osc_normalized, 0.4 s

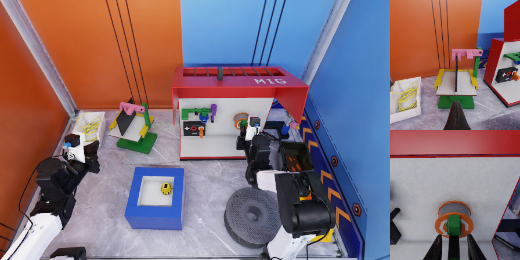R 470 -271 186, 99 2 -11, 2 -100 0, 32. L 339 268 257, 96 -26 -8, -26 -97 0, 0. Camera -127 -58 873, 65 -1 -76, -1 -100 0

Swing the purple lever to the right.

[-0.022, 0.224, 0.127, -0.008, -0.102, -0.002, 0.32, 0.000, 0.000, 0.000, 0.000, 0.000, 0.000, 1.00]
